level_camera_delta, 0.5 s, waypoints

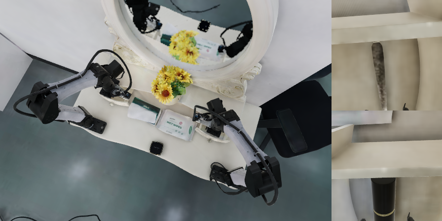R 228 1014 161, 0 100 2, 41 -2 91, 32. L -285 1022 350, 2 100 -4, -41 -2 -91, 25. Camera 1238, -1 97 24, 100 1 0

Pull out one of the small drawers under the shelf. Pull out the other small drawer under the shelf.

R503537496499499502499 L503537504500500500499
